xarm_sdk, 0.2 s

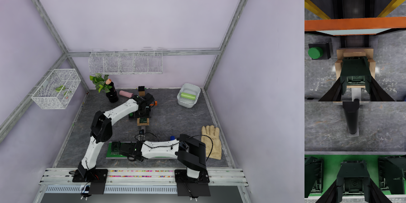R 150 -7 71, 50 1 -87, 1 -100 0, 46. L 382 3 83, 24 2 -97, 2 -100 -2, 46. Camera -128 -87 884, 63 2 -77, 1 -100 -2
right.set_servo_cartesian([150.2, -7.1, 71.3, -179.8, -29.7, 0.6])
right.set_gripper_position(426)
left.set_servo_cartesian([382.2, 2.5, 83.0, -179.0, -13.9, 0.9])
left.set_gripper_position(425)

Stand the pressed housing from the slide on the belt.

right.set_servo_cartesian([150.3, -6.6, 71.3, -179.7, -29.7, 0.6])
right.set_gripper_position(595)
left.set_gripper_position(4)
